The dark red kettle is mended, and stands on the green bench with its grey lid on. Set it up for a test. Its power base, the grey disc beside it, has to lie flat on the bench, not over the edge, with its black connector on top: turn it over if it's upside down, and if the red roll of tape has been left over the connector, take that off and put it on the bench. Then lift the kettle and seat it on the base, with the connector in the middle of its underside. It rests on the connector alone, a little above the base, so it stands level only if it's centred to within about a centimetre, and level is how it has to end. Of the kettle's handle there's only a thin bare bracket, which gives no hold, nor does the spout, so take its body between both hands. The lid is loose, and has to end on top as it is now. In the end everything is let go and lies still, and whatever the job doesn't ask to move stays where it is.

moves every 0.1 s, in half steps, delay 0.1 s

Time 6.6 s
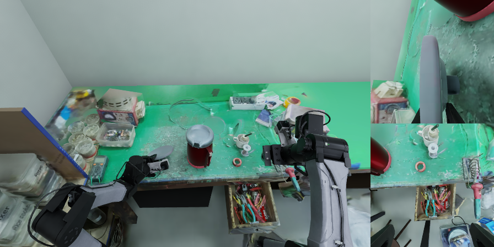C548 R582646334501589545600500497092 L460697368538542582526581447025

L503480513485480446490
L502474519476468421490
L504488521466458401490
L501504525458452389490
L498510526456448382490
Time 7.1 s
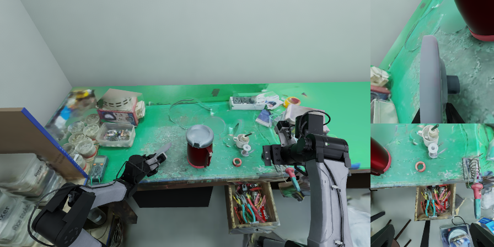C548 R582646334501589545600500497092 L461695369539539583561557445025

L495514525453446377490
L493508525453446375490
L490502528456444374490
L488506528456444374490
L488512526453444375490
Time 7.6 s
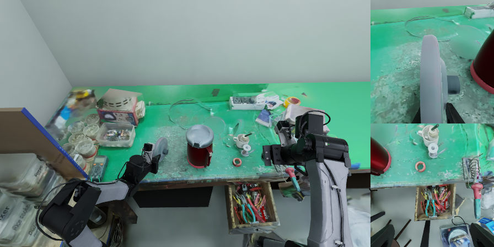C548 R582646334501589545600500497092 L461697371538536585592484465025

L488528518451446377490
L485542511448446378490
L486552507450448383490
L485558501451450387490
L486554499458456401490
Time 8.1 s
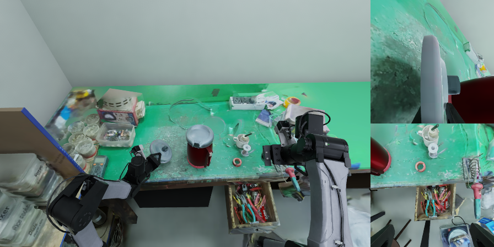C548 R582646334501589545600500497092 L462701372538535585559420507025

L488552497465462415490
L490546500476472440490
L492542498486482462490
L492532498494488480490
L492522498500494490490
